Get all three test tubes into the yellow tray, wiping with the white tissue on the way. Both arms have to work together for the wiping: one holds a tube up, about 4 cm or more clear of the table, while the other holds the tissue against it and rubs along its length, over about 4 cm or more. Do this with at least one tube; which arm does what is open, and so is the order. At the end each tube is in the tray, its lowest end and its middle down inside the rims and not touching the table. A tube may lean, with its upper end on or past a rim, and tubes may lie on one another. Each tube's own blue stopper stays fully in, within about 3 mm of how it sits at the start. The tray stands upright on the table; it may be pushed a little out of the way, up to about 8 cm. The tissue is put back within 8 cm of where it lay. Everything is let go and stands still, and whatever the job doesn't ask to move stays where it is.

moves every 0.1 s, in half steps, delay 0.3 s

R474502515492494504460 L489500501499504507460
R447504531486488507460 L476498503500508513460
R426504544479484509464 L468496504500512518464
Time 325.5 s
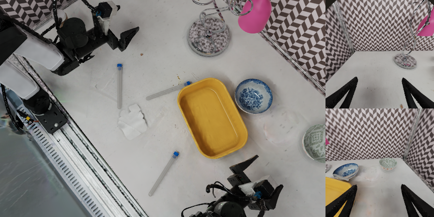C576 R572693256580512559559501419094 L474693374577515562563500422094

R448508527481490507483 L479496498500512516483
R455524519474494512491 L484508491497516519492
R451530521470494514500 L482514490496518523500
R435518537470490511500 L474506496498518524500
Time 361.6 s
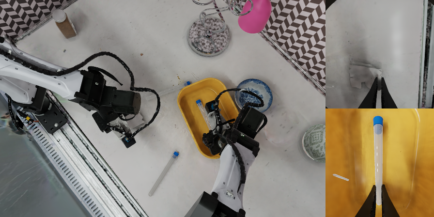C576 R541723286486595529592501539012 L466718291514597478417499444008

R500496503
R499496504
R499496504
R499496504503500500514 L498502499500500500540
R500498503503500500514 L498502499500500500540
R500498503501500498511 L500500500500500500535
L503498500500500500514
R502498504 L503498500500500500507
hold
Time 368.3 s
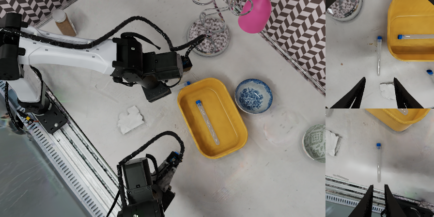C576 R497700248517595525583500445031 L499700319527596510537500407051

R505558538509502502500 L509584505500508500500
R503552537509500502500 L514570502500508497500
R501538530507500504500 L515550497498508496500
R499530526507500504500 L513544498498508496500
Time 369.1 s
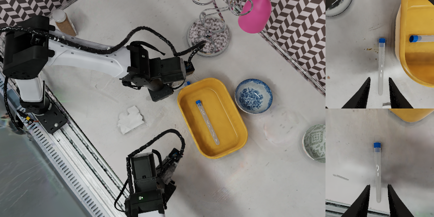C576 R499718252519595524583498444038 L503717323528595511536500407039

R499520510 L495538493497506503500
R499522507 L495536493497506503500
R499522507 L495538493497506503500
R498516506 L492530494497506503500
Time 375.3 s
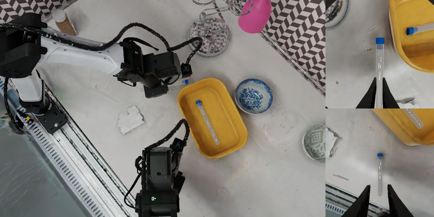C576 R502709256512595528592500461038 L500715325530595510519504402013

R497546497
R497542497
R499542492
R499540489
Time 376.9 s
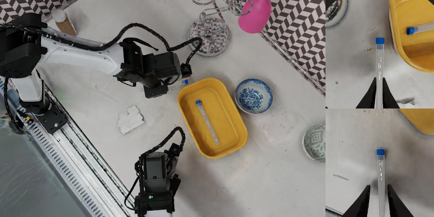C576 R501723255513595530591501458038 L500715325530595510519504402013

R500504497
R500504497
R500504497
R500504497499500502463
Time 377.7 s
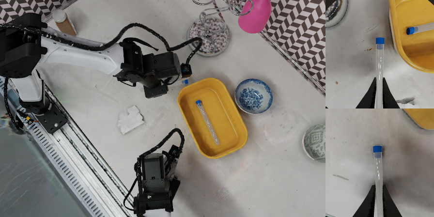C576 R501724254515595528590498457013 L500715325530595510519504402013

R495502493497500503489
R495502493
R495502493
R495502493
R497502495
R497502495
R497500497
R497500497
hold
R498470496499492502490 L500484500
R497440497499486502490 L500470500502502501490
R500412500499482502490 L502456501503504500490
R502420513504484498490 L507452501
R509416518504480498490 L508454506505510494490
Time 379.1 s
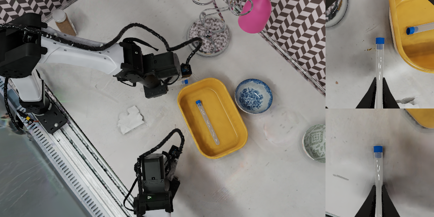C576 R500723252513596526591499459013 L499715325529595510519504402013

R511416512501476496490 L502460510508516494490
R514398517503472497490 L497468513508520494490
R512414520507476495490 L497474513508516494490
R528432532505472497490 L485474521508516496490
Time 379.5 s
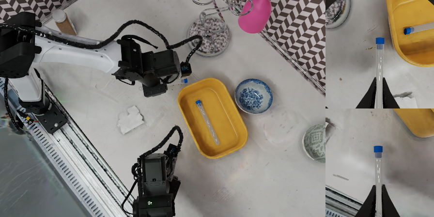C576 R500712252509596526594500466013 L499711324530595510517505401013

R543448545503466497490 L477472530508518496490
R556446561504462495490 L473468538510520495490
R557454578507458495490 L470466538510522495490
R558464580508456496490 L473468532510524495490
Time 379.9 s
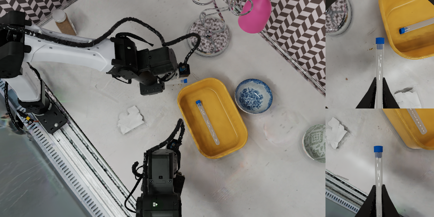C576 R504702255506596527597501476013 L498707326533594511509508401013

R561472583508458496490 L474472528508524496490
R547476566510466495490 L480482520504520498490
R547472569512466495490 L480482520504520498490
R553472574512464495490 L480482520505520497490
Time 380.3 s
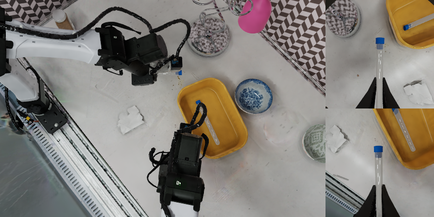C576 R513699265501597526600502490013 L493702332537592513501513401013

R568470587512464495490 L475480523507522498490
R554476569511470496490 L480480517505520497490
R551476567511468496490 L483480517505520497490
R554476567510468498490 L480482517505522497490
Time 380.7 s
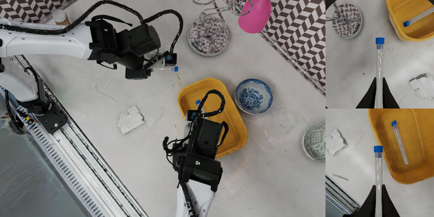C576 R521698274497596527600502504013 L490700335539591512493516402013

R566476580508466496490 L478480520505522497490
R555480562508472496490 L481484516505520497490
R550488558507468498490 L483482514505522497490
R550494555507464498490 L479482516505522497490
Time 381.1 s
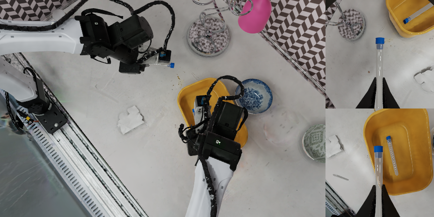C576 R529697284493596528599502516013 L487697338542590512486520403013

R564498570507462498490 L475478521505524497490
R556528558507470498490 L481482513504520498490
R542552543504478498490 L490490502501516498490
R523548525504484498490 L498498496498510499490
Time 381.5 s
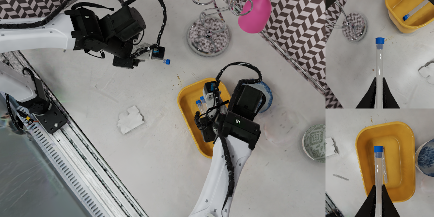C576 R538697293490595528596502530013 L484694342544589512479524405013

R519554524507490498490 L500498497498508499490
R517556520508494496490
R515562516508496496490
R515546516508496496490
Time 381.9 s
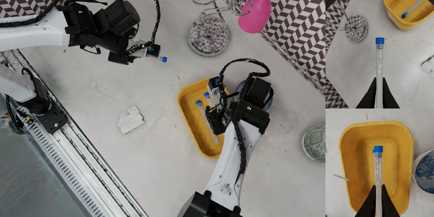C576 R541706297487596526593503537013 L483693342545588512475525407013

R517536520508496496490
R519528521511496496490
R519532518508496496490
R515534513507498498490
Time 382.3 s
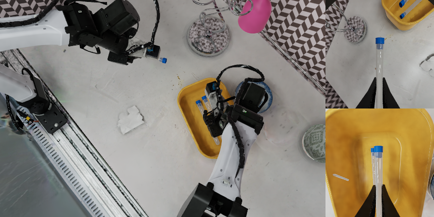C576 R541714296486596525593504537013 L483693342546588510473525407013

R515530513507498498490
R515524513507498498490
R515520513507498498490
R515522513507498498490
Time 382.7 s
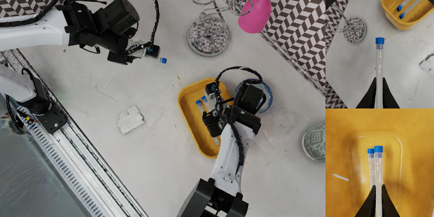C576 R541719297487596527593502538013 L483693342546588510472525407013

R514522512
R514518512
R515512510
R513506509
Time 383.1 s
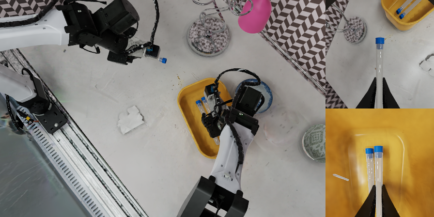C576 R541721297487595528593501538013 L483693342546588510472525407013

R513506509
R512506508
R512506508
R510504506
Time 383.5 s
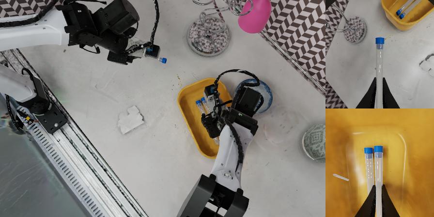C576 R541722298487595528593501538013 L483693342546588510472525407013

R508502506
R503498505
R502496507
R502496504
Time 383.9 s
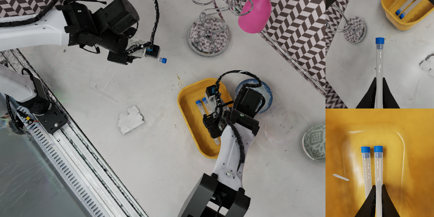C576 R543723298487595528592501538013 L483693342546588510472525407013

R502496504
R502496504
R502496504
R502496504
R500496503
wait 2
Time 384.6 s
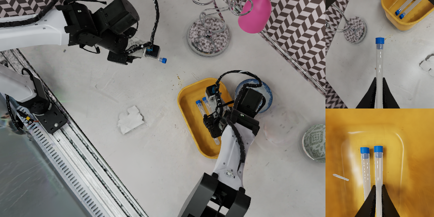C576 R543723298487595529592501539013 L483693342546588510472525407013

hold
R500498500500500500514 L520490480499510502490
R500498500500500500514 L541480458496520502490
R500500500500500500511 L558472444495528503490
L550484448495526503490
R500470500500502500500 L545498444492528506490
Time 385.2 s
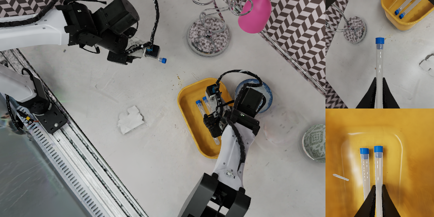C576 R543723299487595529592500539025 L484691341546588509471525408013

R500440500500504500500 L545504438491530508490
R500412500500506500500 L559498427491536508490
R497426495 L545500441490528505490
R496416483497508500500 L543508440490528505490
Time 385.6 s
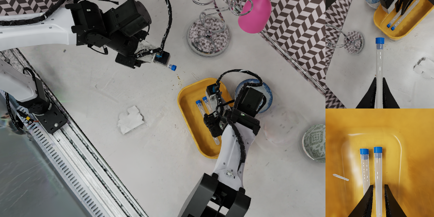C576 R543721299487595530592500539025 L492687334547588502459523412013

R496408473497510500500 L546516437491530508490
R499394470498512499500 L563520422491536508490
R500410472500510497500 L549518436492530506490
R510428448500512497500 L544522435492530506490
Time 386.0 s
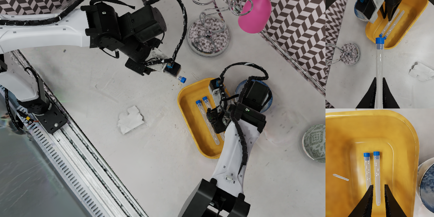C576 R544712300487595529593501536025 L500686326546589493447521418013

R518450426498514499500 L546522434491532508490
R522460406496516499500 L560524423489536507490
R515470424496512499500 L544524435490530505490
R511476425498508499500 L538528433491530508490
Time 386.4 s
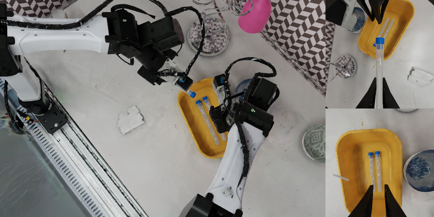C576 R545701296489594531595500532025 L509687318543589485435519426013

R512484421498506499500 L543526431491532508490
R515488405498506499500 L560526420489536507490
R514482428 L540530431491530508490
R510482430503504497500 L530538434491532511490
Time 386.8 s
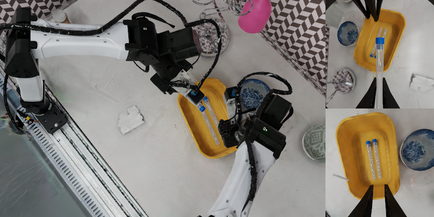C576 R548699285490595530597502526025 L517688310539589477426516435013

R508484426501502498500 L527540434490534512490
R510488411500504500500 L542540428489538509490
R510486432 L523542438491530511490
R504488430501502498500 L507558448491524516490
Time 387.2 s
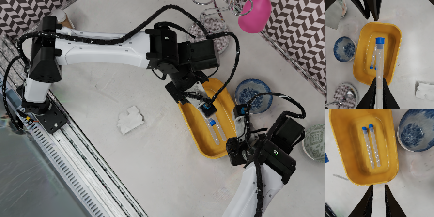C576 R552698273492595531598501521025 L526690303535589470417515446013

R504490424500502500500 L497570458494518519490
R504492409500504500500 L507578461493514518490
R504488430 L501568464494512516490
R499490431500502500500 L493574471494510516490
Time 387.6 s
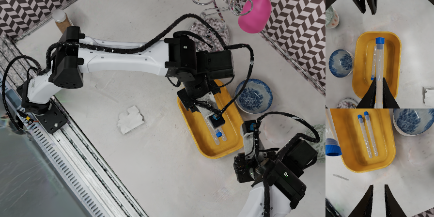C576 R556697263494595531599501517025 L531695297530589465411512456013

R498492428500500500500 L488574477496508515490
R500494416500502503500 L487580481496506515490
R498494428 L487580481496506515490
R491492443499498502500 L487582484494504516490
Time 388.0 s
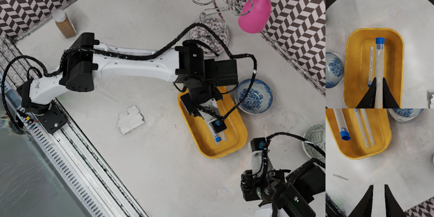C576 R560696252497595532599500512025 L532702296525590464410508458013

R486494451500498503500 L489578485496504515490
R485496453 L489572485494504513490
R486496454 L488568487495504512490
R483496462499498504500 L488564487495504512490
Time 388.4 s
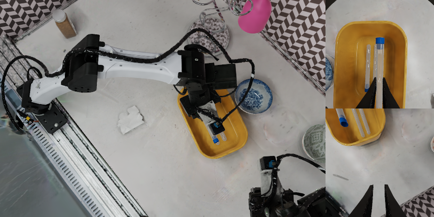C576 R564695242498595532600499509025 L531709296522591464409505459013

R481496470 L488560487495504512490
R481496473500498503500 L488558487495504512490
R482494474 L485558487496502515490
R482494474500500503500 L483558489496502515490
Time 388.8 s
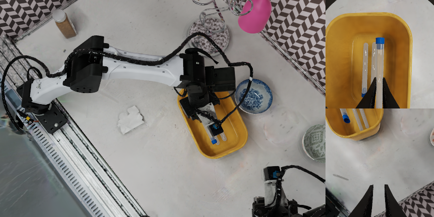C576 R565695237498595532600499508025 L531712296520591464409504459013

R481496473 L483558489496502515490
R480496480 L483552489495502512490
R478496486 L483548489495502512490
R477496491 L485544490495502512490
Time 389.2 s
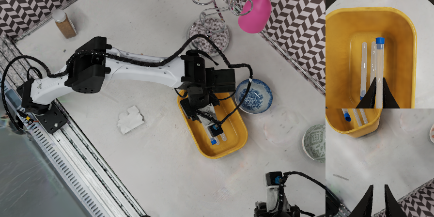C576 R566695234498595532600499507025 L531715296519591464409503459013

R475496492 L488538490495502512490
R475496492 L486538488495502512490
R475496492 L488538487495504512490
R480496493 L488532490495502509490
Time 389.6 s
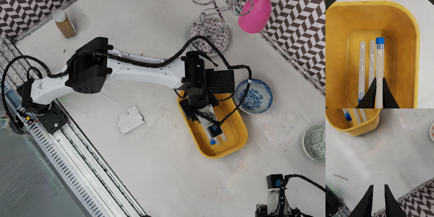C576 R566695233498595532600499507025 L530716296519591464409503459013

R488498495 L492518491496502505490
R494502498 L495502493
L497498495
L497498497
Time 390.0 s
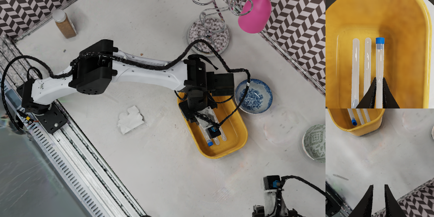C576 R564694232497595533600500508025 L529721295515592463408498460013

hold
hold
hold
hold
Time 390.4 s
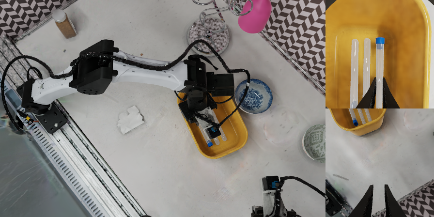C576 R563694232497595532600501508025 L529721295515591462408498460013

hold
hold
hold
L498498499500500503514
L498498499500500503514
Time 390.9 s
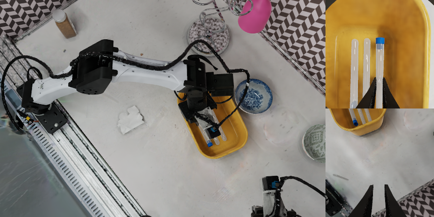C576 R563694232497595532600501508025 L529721295515591462408498460013

L500498497500500500511
hold
L504498501
L503498503
L503456503
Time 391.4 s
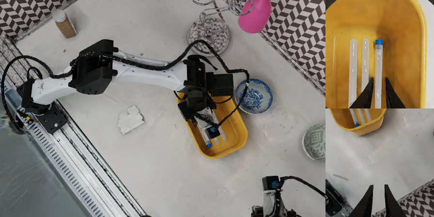C576 R563694232497595532600501508025 L529721294514591461408497460025

L503414503501498498500
L499376507501496498500
L491360513501494498500
L460388532502492501500
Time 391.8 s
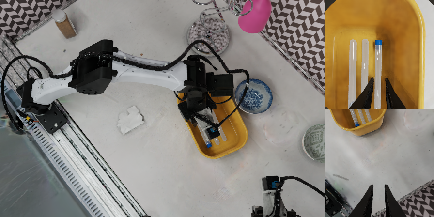C576 R563694232497595532600501508025 L528718294513591461408496460025

L437416549502492504500
L431436557502492504500
L456452552501492498500
L468468547501494496500
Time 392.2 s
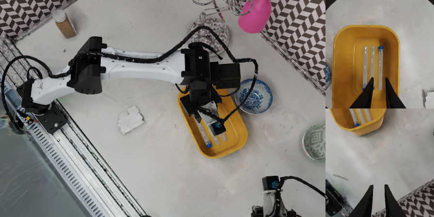C576 R563694232497595532600501508025 L526702295514591461408497460025

L472478536
L473480535
L481474531502498491500
L488470529501498490500
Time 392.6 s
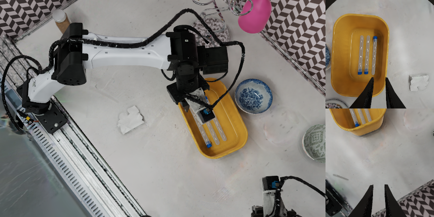C576 R563694232497595532600501508025 L518699302512592462410494456025

L492470528501498490500
L492472525501498490500
L491476523501498493500
L489476522501498493500
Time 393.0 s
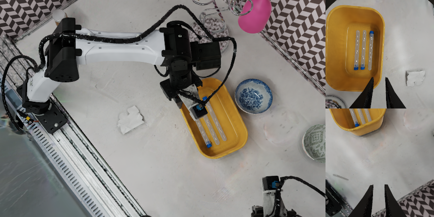C576 R563694232497595532600501508025 L515698305513592462410494456025

L492474522501498493500
L494476519501498493500
L497476516499498492500
L498478512501500493500
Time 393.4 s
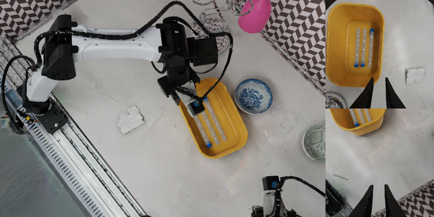C576 R563694232497595532600501508025 L513698307513592463410495456025

L498480512501500493500
L501478511501498493500
L501478511501498493500
L502480510501498493500
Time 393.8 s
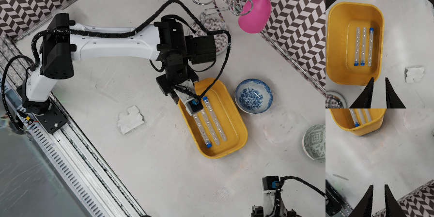C576 R563694232497595532600501508025 L513697307513592462410495456025

L502488507
hold
hold
L500504500
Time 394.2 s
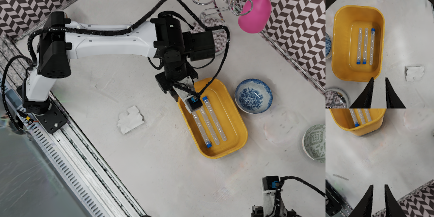C576 R563694232497595532600501508025 L513694308516591463410498456025

hold
hold
hold
hold
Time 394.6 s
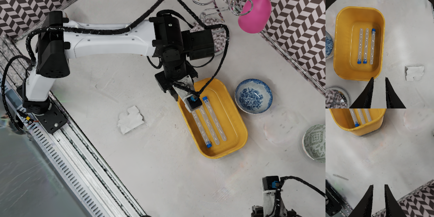C576 R563694232497595532600501508025 L513694309516591463410498456025

hold
hold
hold
hold
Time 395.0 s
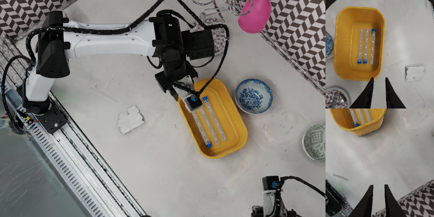C576 R563694232497595532600501508025 L513694309516591463410498456025

hold
hold
hold
hold
